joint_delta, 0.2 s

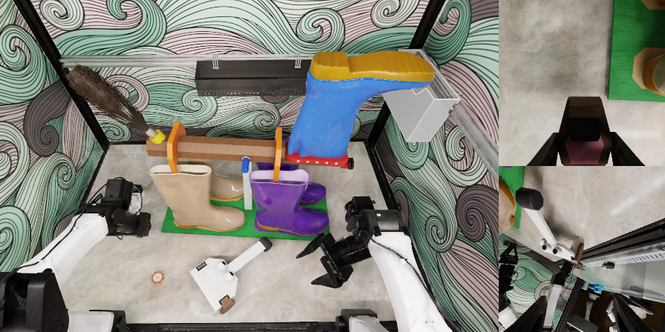R joints 0 62 55 -88 -42 48, 130 -192 183, -5 67 -74, -78 -49 -39, 66. L joints -3 78 50 -41 -1 0, 297 296 89, 37 1 -93, -2 -100 -2, 50. Camera -127 -56 888, 64 1 -77, 0 -100 -1

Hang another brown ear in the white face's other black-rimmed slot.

R500500500500500500501 L429374406518446448495
